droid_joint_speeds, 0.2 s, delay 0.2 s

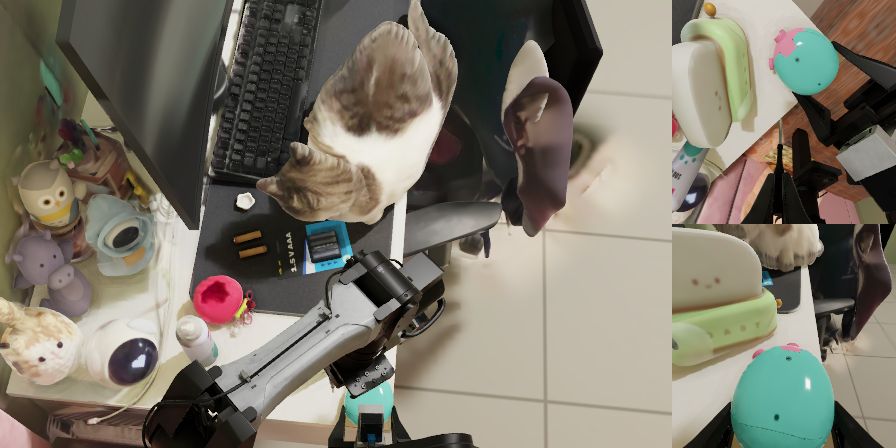R joints 91 115 33 -30 71 113, 158 -51 13, 95 -11 -30, -12 -99 0, 68. L joints -54 109 95 -89 -4 9, 184 -9 143, -7 22 -97, -90 -44 -3, 8. Camera -115 27 1219, 43 -5 -90, -11 -99 0

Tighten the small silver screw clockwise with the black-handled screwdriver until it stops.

[0.00, 0.00, 0.00, 0.00, 0.00, 0.00, 0.34, 0.16, -0.30, -0.34, 0.16, 0.04, -0.42, 0.94]
